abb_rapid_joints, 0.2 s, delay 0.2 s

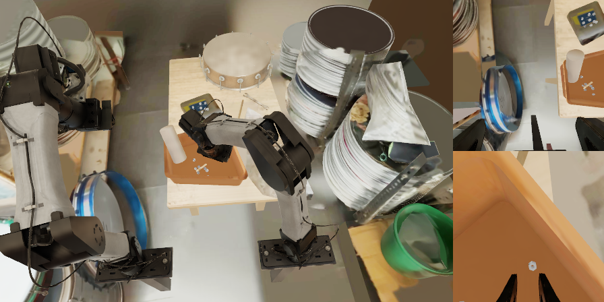R joints 40 111 73 -42 22 64, 334 -32 39, 36 -18 -91, -44 -90 0, 23. L joints 13 77 98 -83 6 11, 277 274 306, 47 -1 -88, 0 -100 2, 92. Camera -174 -29 833, 54 -3 -84, -7 -100 -1
T_ROB_R: MoveAbsJ [39.8,110.5,72.8,-42.1,21.7,63.8], vmax, fine, tool0;
T_ROB_R: g_MoveTo 23.0;
T_ROB_L: MoveAbsJ [12.6,77.5,97.8,-83.5,6.5,10.8], vmax, fine, tool0;
T_ROB_L: g_MoveTo 92.2;

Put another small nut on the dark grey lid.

T_ROB_R: MoveAbsJ [39.8,110.4,72.1,-41.9,23.3,65.1], vmax, fine, tool0;
T_ROB_R: g_MoveTo 23.6;
